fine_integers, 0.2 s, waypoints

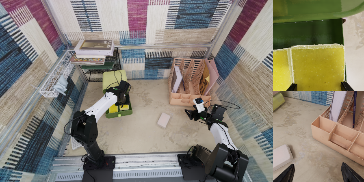R 298 -334 147, 79 38 -48, 42 -91 -1, 80. L 372 150 148, 39 -4 -92, 7 -99 7, 56. Camera -128 55 880, 64 0 -77, -3 -100 -2
29817,-33388,14748,-24599,-5380,-14587,7975,37155,15041,14757,30197,1268,6061,5571

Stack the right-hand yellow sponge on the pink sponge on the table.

29811,-33363,14719,-24603,-5384,-14577,8008,36791,13715,20634,30327,1349,6498,5242
